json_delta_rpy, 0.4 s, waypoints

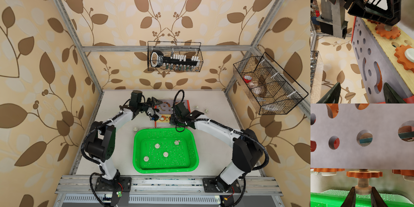R 344 -48 129, 47 26 -84, -7 -94 -33, 24. L 419 42 194, 34 -86 -38, -24 31 -92, 67. Camera -112 57 875, 63 2 -77, 1 -100 -1

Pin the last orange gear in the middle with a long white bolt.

{"right": {"position": {"x": 21.5, "y": 1.9, "z": -4.0}, "rotation": {"roll": 0.4, "pitch": -0.6, "yaw": -0.4}, "grip": 0.00}, "left": {"position": {"x": -5.1, "y": 6.3, "z": -28.7}, "rotation": {"roll": 2.4, "pitch": 6.1, "yaw": 1.5}, "grip": 0.72}}
